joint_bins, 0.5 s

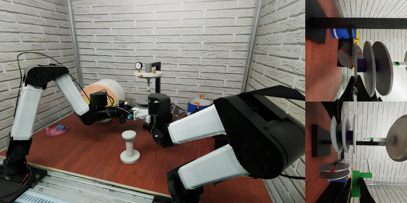R joints 46 49 13 34 34 -91, 273 -160 215, 98 21 -4, 4 3 100, 13. L joints -33 112 45 67 30 -90, 360 -36 157, 44 -90 -1, 2 0 100, 4. Camera -350 -300 462, 92 24 -32, 25 -97 0

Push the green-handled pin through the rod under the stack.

128 130 127 133 128 126 0 128 131 130 130 129 128 0
